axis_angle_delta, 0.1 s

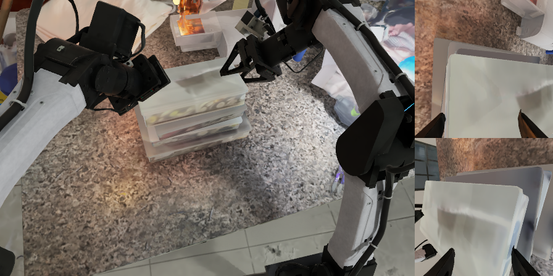R 446 -186 191, 10 66 -74, 10 -75 -65, 61. L 432 3 190, 39 -41 -82, 19 -84 51, 77. Camera 56 7 703, 43 -18 -89, -21 -97 9

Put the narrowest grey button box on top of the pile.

right position: -0.2 3.0 1.1; rotation: 0.80 -0.07 0.60 9.4; gripper: 6.0
left position: 0.3 -4.1 -0.4; rotation: -0.89 -0.32 0.33 3.2; gripper: 7.6
